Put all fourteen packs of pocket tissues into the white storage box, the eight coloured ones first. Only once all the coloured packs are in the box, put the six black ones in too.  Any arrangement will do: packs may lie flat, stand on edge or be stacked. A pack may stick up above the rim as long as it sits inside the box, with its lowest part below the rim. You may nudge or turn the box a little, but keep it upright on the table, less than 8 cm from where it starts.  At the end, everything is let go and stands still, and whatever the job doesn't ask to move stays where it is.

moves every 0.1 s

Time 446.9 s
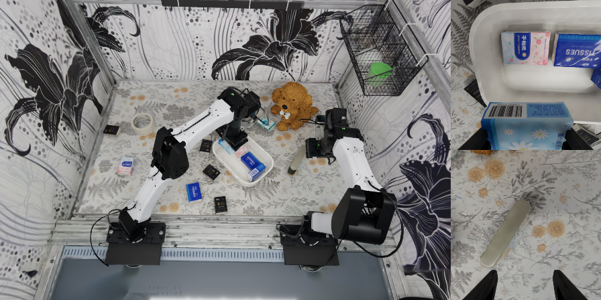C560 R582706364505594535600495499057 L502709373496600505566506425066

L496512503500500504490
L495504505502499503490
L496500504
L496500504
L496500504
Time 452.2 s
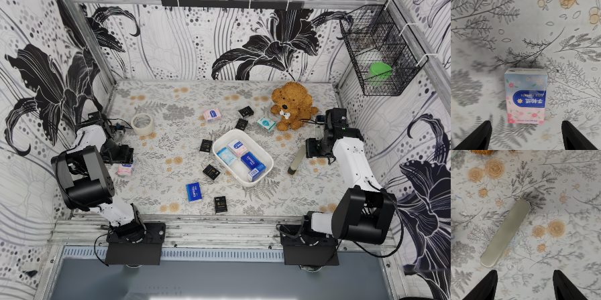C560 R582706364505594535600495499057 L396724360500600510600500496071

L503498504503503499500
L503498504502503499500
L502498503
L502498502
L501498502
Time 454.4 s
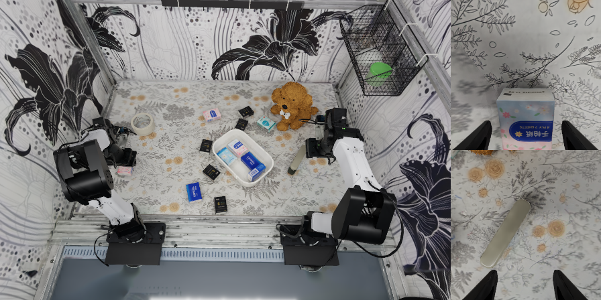C560 R582706364505594535600495499057 L396733363501599514600500493071

L501509495
L502509493
L502509493497499499500
L501508493
L500505496
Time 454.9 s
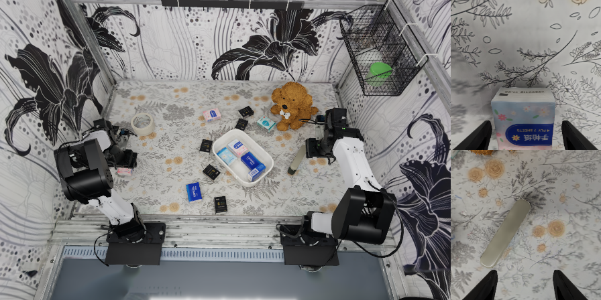C560 R582706364505594535600495499057 L397735361501599512600499493071

L500502498
hold
hold
hold
hold
L499500500500500500464
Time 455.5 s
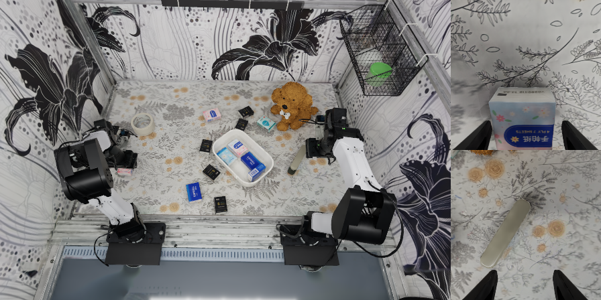C560 R582706364505594535600495499057 L397735361502599512600499493063

L499500500500500500464
L499500500500500500481
L500500500500500500492
L500500500500500500492
L500500500500500500492
L504491500500502500490
L507482500500503500490
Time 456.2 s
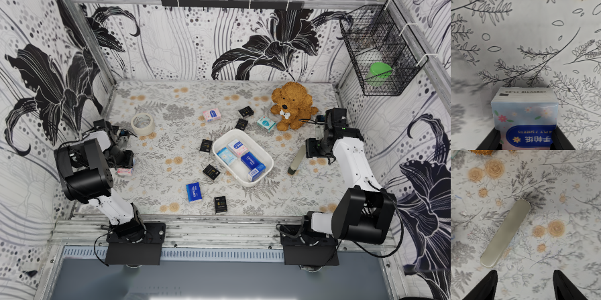C560 R582706364505594535600495499057 L397735361502599511600499494044

L527470501501514502490
L544458503501523504490
L564455505502540506490
L571459502500549507490
L574468496498557508490
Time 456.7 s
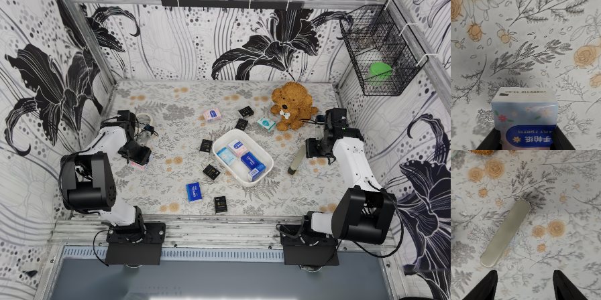C560 R582706364505594535600495499057 L419723363502599512588504453044

L574473494496561509490
L574475495497563509490
L574478497497563508490
L574483496496561508490
L574485495496559508490
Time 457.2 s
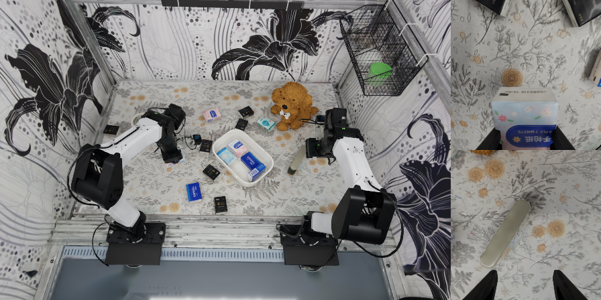C560 R582706364505594535600495499057 L452716362502600507525506403044

L574485496496557507490
L575484496496555506490
L574485496496552505490
L573486494496550505490
L572488493495546504490
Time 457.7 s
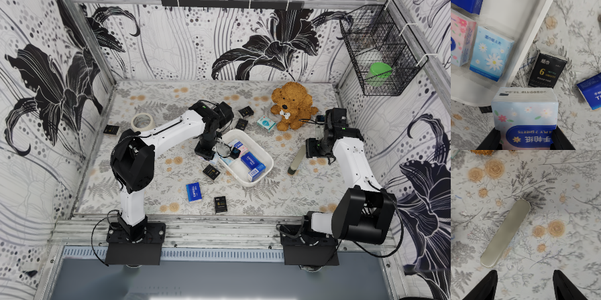C560 R582706364505594535600495499057 L487711363502600504458505410044

L572490492495542504490
L562495490495533504490
L551499487495525504490
L530504486494516505490
L517506487495510504490
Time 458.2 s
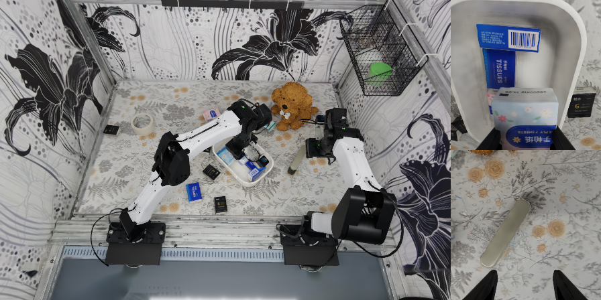C560 R582706364505594535600495499057 L513711363502600503428504431044

L503505488495505504490
L498502491496503503490
L499498492497502502490
L501498493497502501490
L501499494497502501490
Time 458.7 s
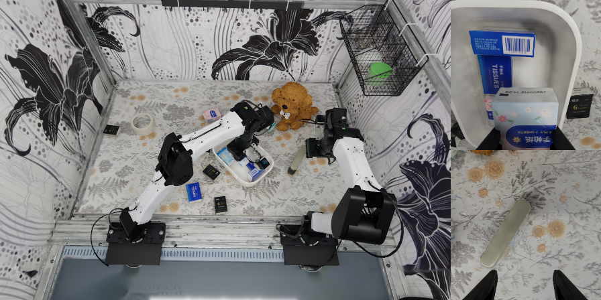C560 R582706364505594535600495499057 L513712362500600502427501432044

L500500494497502501490
L500501494497502501490
L500500495
L500499497
L500499499
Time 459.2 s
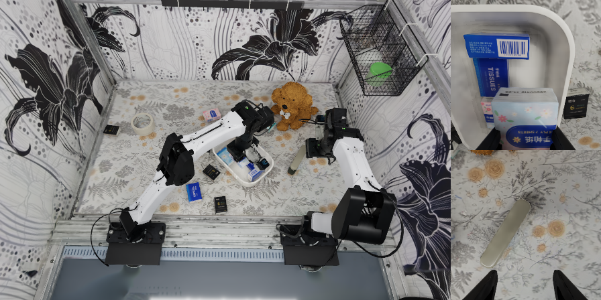C560 R582706364505594535600495499057 L513712361499600499426498433044

hold
hold
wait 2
L503512499
L505523497499500500490
L506540496498500500490
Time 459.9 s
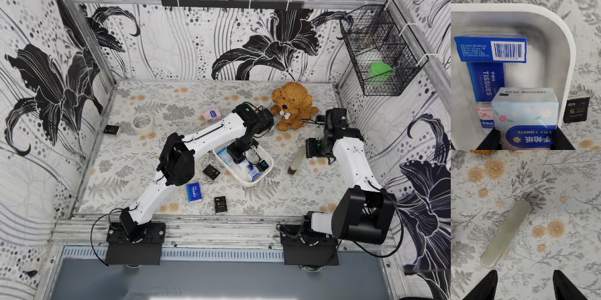C560 R582706364505594535600495499057 L513716360497600497425496434044

L508548496498501499490
L509543498
L509534502501500497490
L508520504502499497514
L506511503502499497513
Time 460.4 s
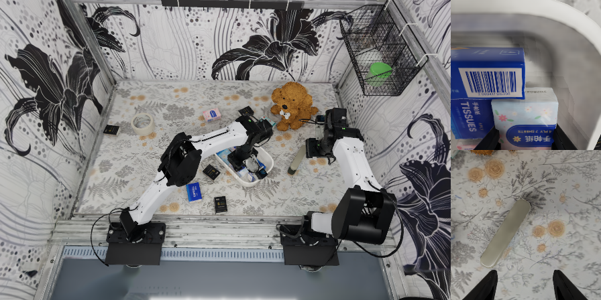C560 R582706364505594535600495499057 L514728359497600495425495434051

L504506502501499498510
L501506500
L500505499
L500505499
R499491501 L500504499
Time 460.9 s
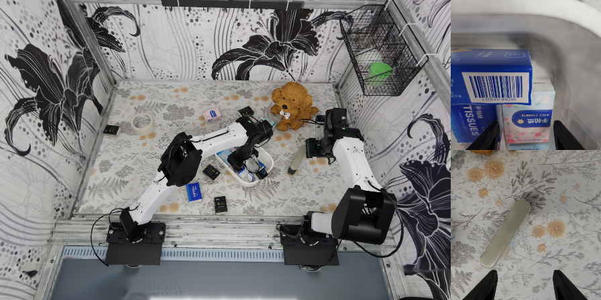C560 R582706364505594535600495499057 L514729359499600496425496434056

R498482503500499499500
R492475503500495497500 L500492499
R486474502499490496500 L500482499
R477488498495475489500 L498463498
R474498496493462482500 L497446498
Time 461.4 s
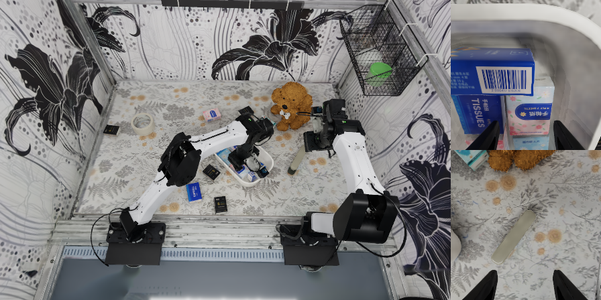C560 R577697367504592538599490513057 L515725359500600497425498434056

R472510500491448475500 L486449491500501501500
R474515505491439471500 L473459484500502503500
R475518515491434469500 L457478475501507504500
R474518523492431469500 L452483473504512502500
R472519537494429469513 L450489474509518499500
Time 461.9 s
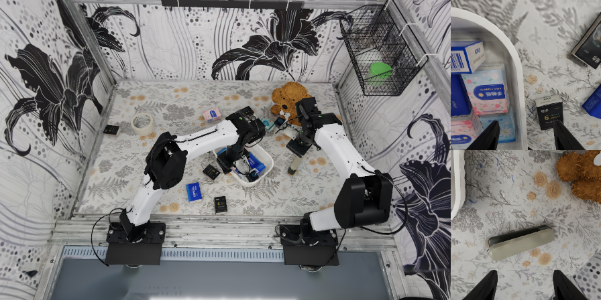C560 R565704370508595530555471578060 L501718350493599493422490438056

R470520546494427470513 L454494479513522496500
R468521558494427471522 L451501479514526496511
R466523566493427472515 L449505479515529496511
R465524572493433474514 L451506481515527497510
R466525572493438476507 L454505483514525497505
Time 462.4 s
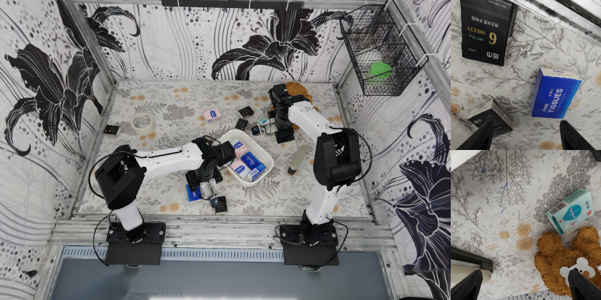C560 R552714396512595530469475592089 L476723335492600503408493462069

R471526565494453481500 L469501492512518497500
R476527556494465485500 L480499498510512497500
R484525534495478490500 L493496504508507497500
R490524517495486493500 L498496506506505498500
R496519499494492494500 L501494506505503499500
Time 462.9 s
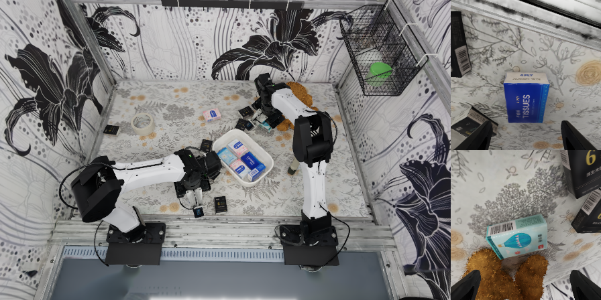C560 R544722417512594533437482575090 L469724332495599510404497473070

R498512497496495496500 L501493506504502499500
R499509496496497497500 L500493505504502500500
R499508495496497497500 L499494505504502500500
R499508495496498497500 L500494504503501499500
R499509495496498497500 L500494503
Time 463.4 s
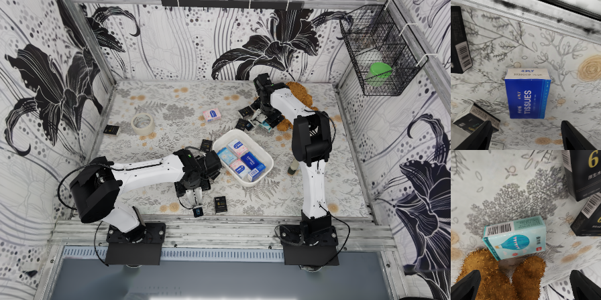C560 R543722417513594532435483574090 L469723332495599512403498474070

R500509494496498497500 L500496502
R500507495497499498500 L500498501
R501503497
R501501498
hold
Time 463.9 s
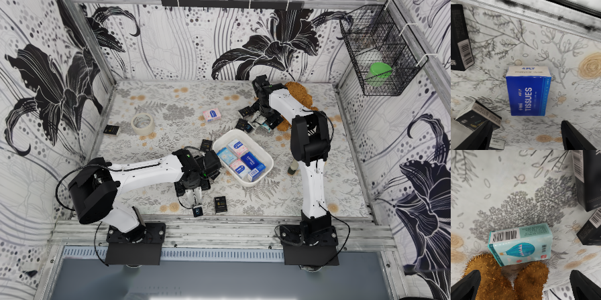C560 R543724416514594530434487574090 L469723333496599513403499475070

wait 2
R499507499496501499500 L500508499
R498514499491502498500 L500516499
R498521499487503498500 L499527498
R498525495483504497500 L498537497
R500524490486504498500 L499535498
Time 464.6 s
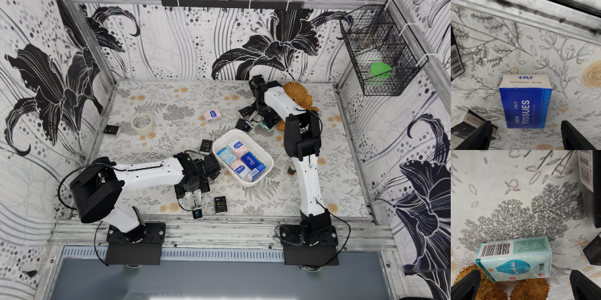C560 R542731418517596520434497575090 L468729332495599513403499475070

R501522489490504499500 L501529499
R502514487494503500500 L503518500
R501508491497503501500 L502512500
R500506493497502501500 L501509499
R499503495 L498509497
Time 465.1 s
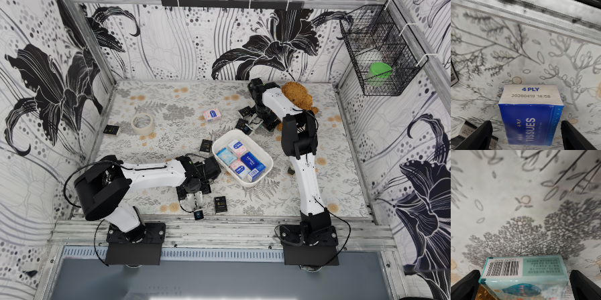C560 R543734416519597514435502576090 L469732333497599514403501475070

R499502497 L497509497
R499502497 L497509497
R499502497 L497508497
R499502497 L498505498
R499502497 L499502498
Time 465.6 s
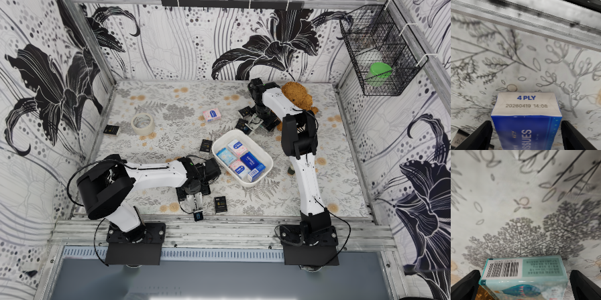C560 R543734416519597514436502577090 L468735332496599513403499475070

R500502497
R500502498
R500502498
hold
R501501499
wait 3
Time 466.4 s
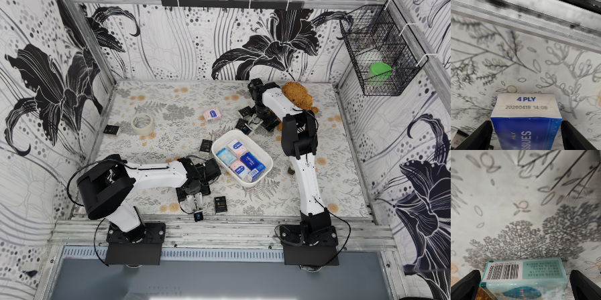C560 R542735416518597513436501577090 L468735332496599513403499475070

L500500500500501500465
L500500500500501500465
L500500500500501500481
L500500500500501500492
L500500500500501500492
L500500500500500500492
L501489501
L502479502
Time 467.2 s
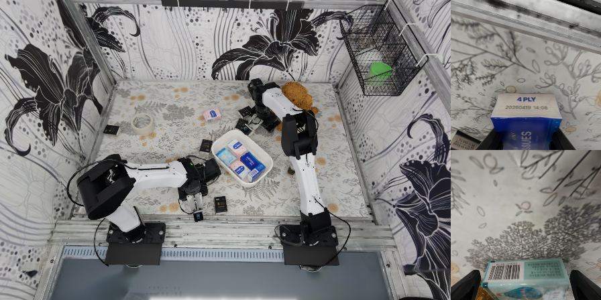C560 R542735415518597513436502577090 L468735332495599513403498475044

L507464509500498500490
L514451516501497499490
L522449527501491499490
L522454534500486500490
L525467543498479503490
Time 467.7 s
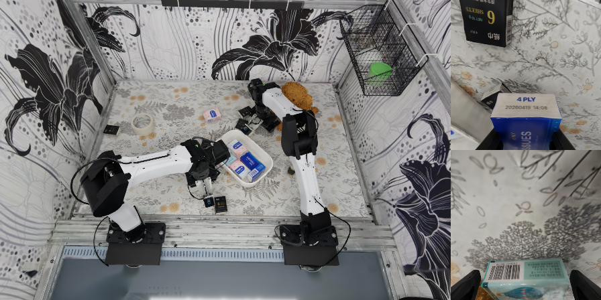C560 R542735415518597513436502577090 L479718342499599515405504468044

L529477549496475504490
L534485554497472504490
L537489557497471503490
L532494552498474503490
L527497546498478504490
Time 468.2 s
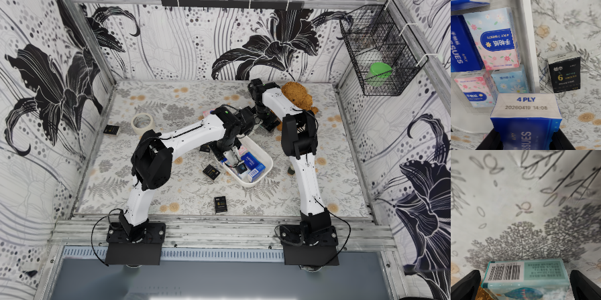C560 R542735415518598513436502577090 L498713366495599513419503441044

L513499529497484505490
L504499518497489505490
L493499505497493505490
L491498502498495504490
L492499501499497503490
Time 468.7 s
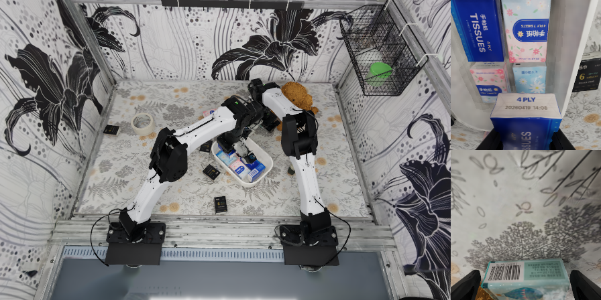C560 R542735415518598513436502577090 L502713371491599510425500434044

L494499503500497502490
L496499504500497501490
L496499505
L497499505
L497501503
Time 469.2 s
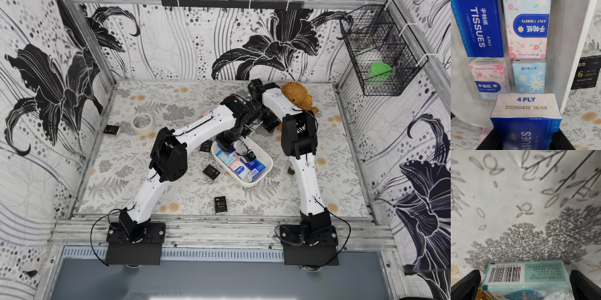C560 R542735415518598512436502577090 L501713372490599509426499433044

L498502501
hold
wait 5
L500511500
L500521501
L500534503
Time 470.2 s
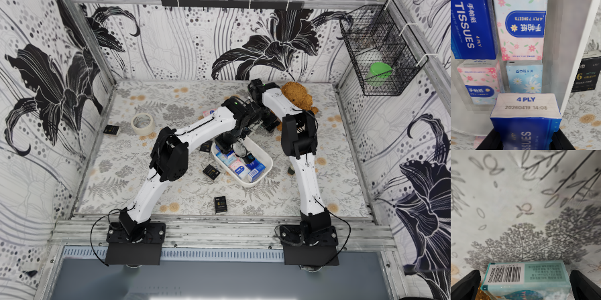C560 R542735415518598512436502577090 L499717371487599507427496432044

L502539505
L505532507503500497490
L507523509504500496490
L509510510505500496514
L507505508504500497514
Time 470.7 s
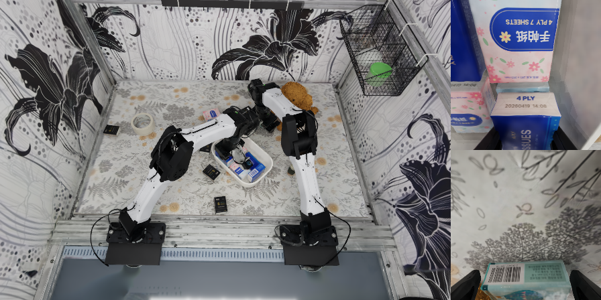C560 R542735415518598512436502577090 L499727372488599508427496432051

L504503505502500498510
L502503503
L502503502
L501503501
L501503501
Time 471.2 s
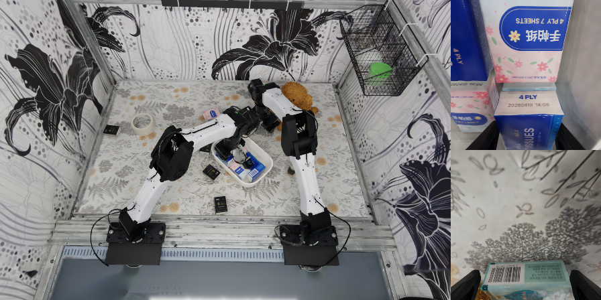C560 R542735415518598512436502577090 L500728373489599509427498432056

hold
L501490500
L500478500
L500455501501500499500
L499434502502500498500
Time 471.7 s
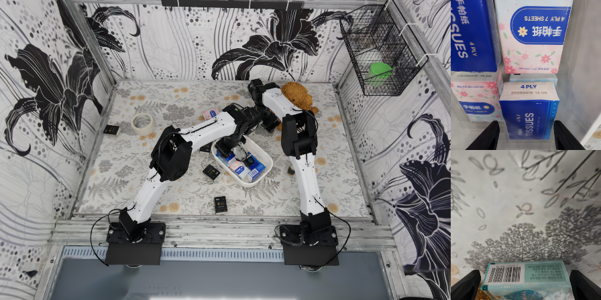C560 R542735415518598512436502577090 L501722374490599511427501432056

R500499500501500500467 L493437510502495497500
R500499500501500500467 L485450515501491497500
R500499500501500500483 L474481531499477490500
R500499500500500500492 L469505545497465482500
R499488499500500500492 L470521559495454471500
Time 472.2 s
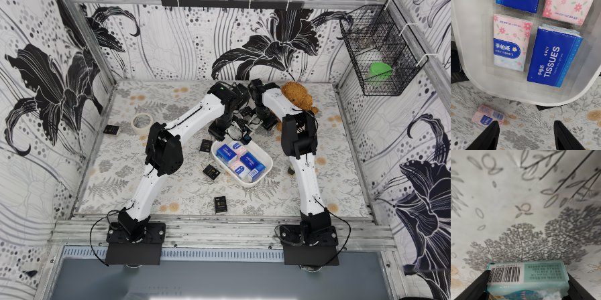C560 R542735415518598512436502577067 L493712387498599511447508416056

R498478498500500500492 L478518570498448461500
R495462494500499500490 L489512577499447455512
R491449491500498500490 L496507580498449451512
R483445481 L502505579497458454509
R476442472 L501513574494465459500
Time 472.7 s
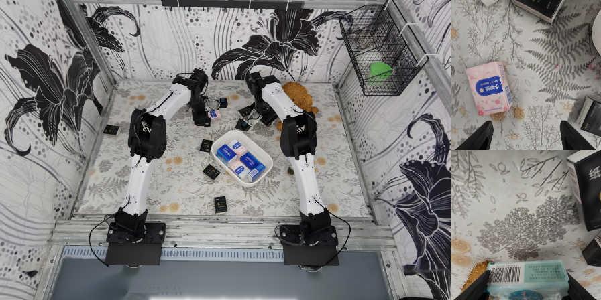C560 R539725414518598513434502575067 L478723416533593515518510402069

R469449461 L507509554495479471500
R465455455500502501490 L512497536498489480500
R461466450500504502490 L517483518501496487500
R459477446499505502490 L519477507503500490500
R455488444499504502490 L516481501502501493500
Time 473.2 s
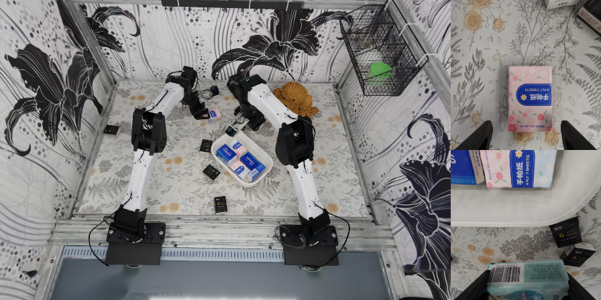C560 R522713397517598513432502573067 L476728428546587518536501407070

R453495443499503502490 L513485500502502495500
R462497455500502502490 L512486500502502496500
R471496470501501503490 L512486500502502496500
R485493487502502503490 L511486501502502496500
R495491496503504503490 L507487502503502497500
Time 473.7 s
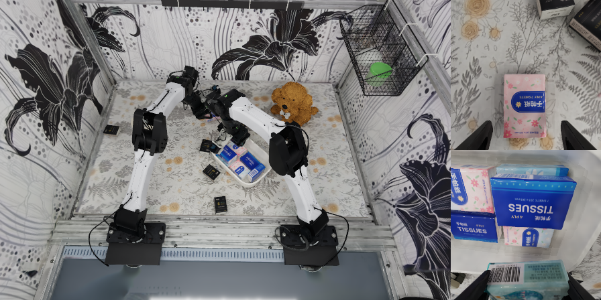C560 R509715382518598511430505571067 L479727428549586518535499406070

R499490500502504503490 L503490502
R500490500502503503490 L500495501
R501490501502502503490 L499495501
R500490500502502502490 L499496501
R500491500502502502490 L499496501
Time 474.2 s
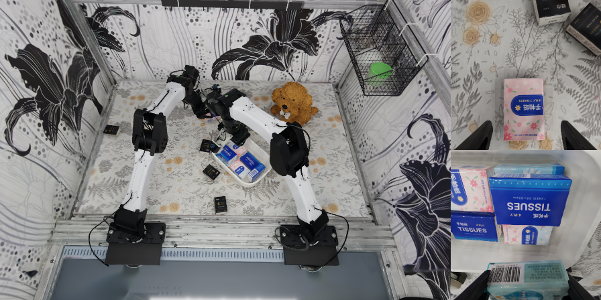C560 R509713382517598512431503572067 L480726428550585518534499406070

R500494500 L500496501
R500498500 L500496501
L499496500
L499496500
L500497500
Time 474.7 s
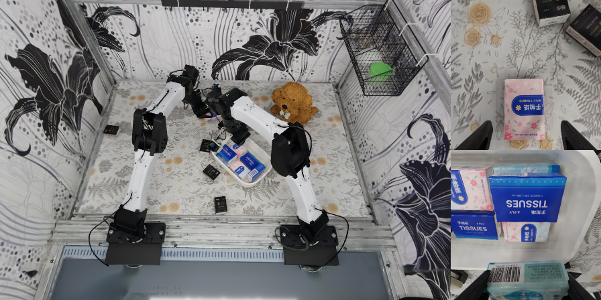C560 R509712382516598513432502573067 L480725428550585518534500406070

hold
hold
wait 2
R501511499 L500508501500499501500
R502521499 L501514503499498502500
R502534498500499500490 L502523503499498502500
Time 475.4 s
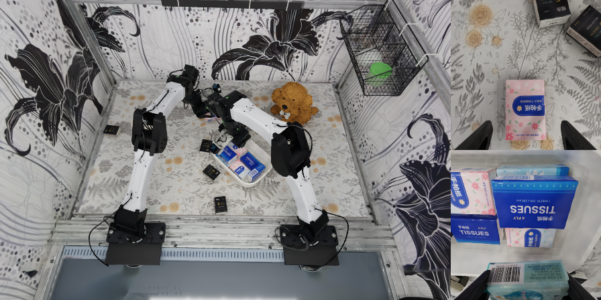C560 R510716381518598511432504573067 L480725428550584519534501406070

R500539501 L502530504499497503500
R496531505503498503490 L501534503499497503500
R494521508504498504490 L500535502498497503500
R492509509504499504490 L498529502497497502500
R494504507503499503490 L498523503498497502500
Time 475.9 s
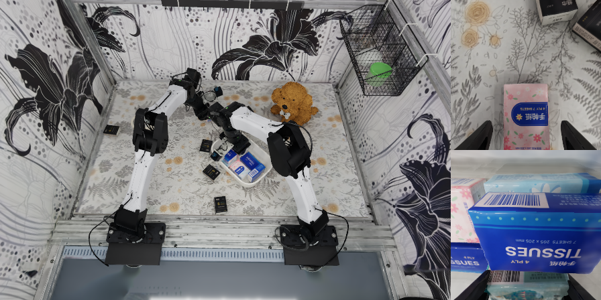C560 R510727380517598511432503573067 L481729429550584521534503406070

R497501505 L497522501497497502500
R499501503 L497523500496497502500
L497523499496497502500
L497522498496497502500
L497522498496498502500
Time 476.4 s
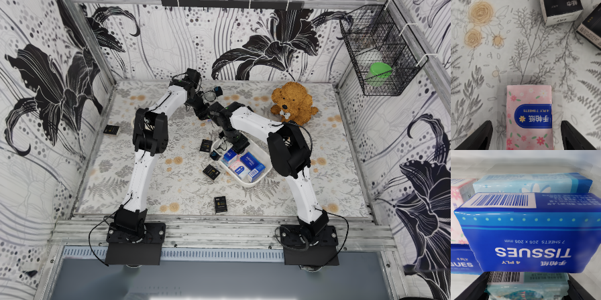C560 R510727381516598513432502573067 L481730430549584522536504407070

L497520498496499502500
L498515498497499502500
L499506499
L500496501
L501493501
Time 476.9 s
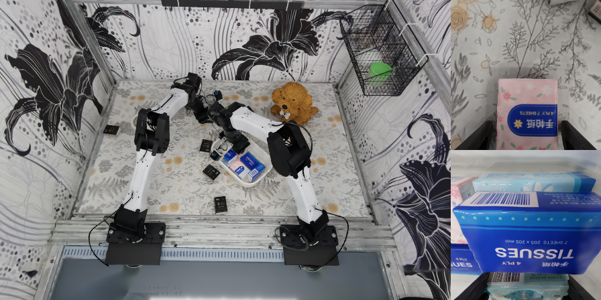C560 R510727381516598513431502572067 L480736429547586519537501407070

L501493500
L501494500
L501494500
L501494501
L501494501
L501494501
L501495501
L501495501
L500495501
R500500500500500500514 L500495501501500499465
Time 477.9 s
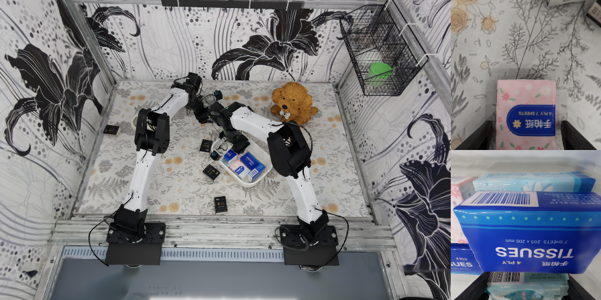C560 R510727381516598513431502572068 L480736429547586519537501407062

R500500500500500500513 L500496501501500499465
R500500500500500500510 L500496501501500499481
L500496501501500499493
L500496501501500499493
L501496501501501499493
L501497501
L501497500
R500489500 L502487500
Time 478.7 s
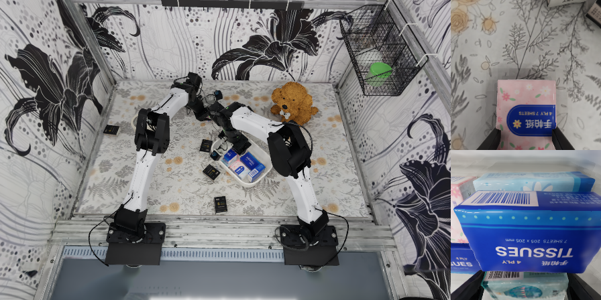C560 R510727381516598513431502572079 L480735429547586520537501407043

R500479500 L502479499
R498458495500499500500 L505464493
R497440491500497500500 L507450488501502500490
R495442475500492500500 L512445475502507501490
R494453459498488499500 L517445466503512502490
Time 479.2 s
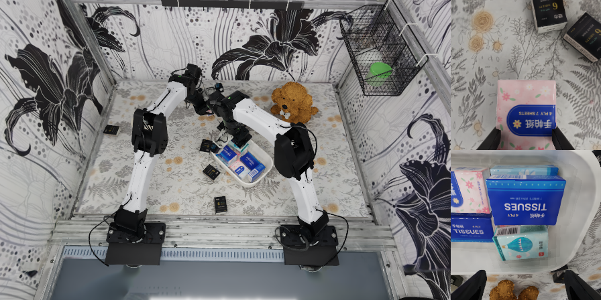C560 R508711380513598517429497571079 L482719426548585522534505406043

R490479434497478497500 L523458451501520505490
R485500421498470497500 L525475440497527508490
R482517415500464497500 L526496430493534510490
R475521421503461501500 L526507424490538511490
R470523428506458503488 L527510420490542510490
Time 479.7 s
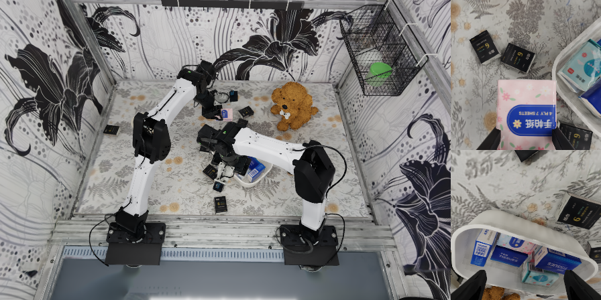C560 R504711346510598518406503535076 L495707405547588505498507400043

R468524430507457503488 L529507418490545507490
R469525438507461502493 L530510415490547504490
R471526445507466501500 L530515414488548502490
R479525467506478501500 L526521418487544502490
R486523484505487501500 L524522423487539502490
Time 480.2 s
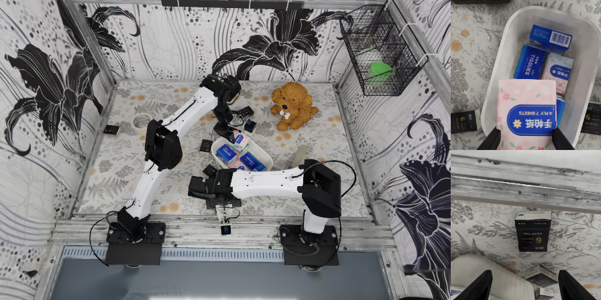C560 R496721321499597524401502489067 L510705375540589476444503417043

R490515498504495501500 L516524441488527503490
R492510504504498500500 L509525457489518504490
R494507504503499499500 L500525474490509505490
R497507503503499498500 L494524486491504506490
R498507502502499498500 L492522492491501506490
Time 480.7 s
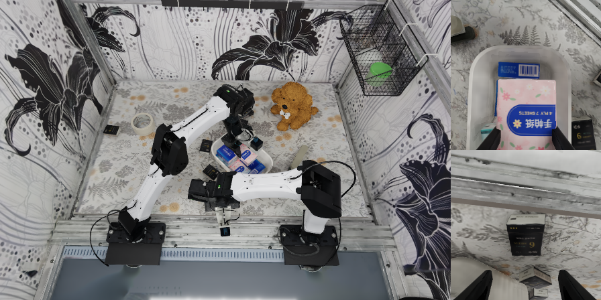C560 R495722321496597525401499488067 L516706362534588466428501431043

R498507502502499498500 L493519493492501505490
R499507502502499497500 L493519493492501505490
R500506501 L493519493492501505490
R499503500 L494519494492500505490
R498499499 L495517495494500505490
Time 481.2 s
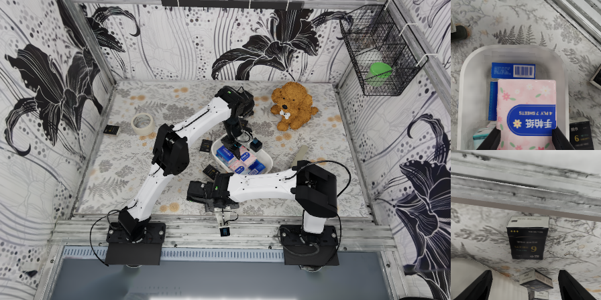C560 R495724321499596527401502487067 L515710361532587462427497431043

R498498499 L496510497496500503490
R499498500 L498502499
R499498500 L499497500
R499498500 L500497501
L501497501
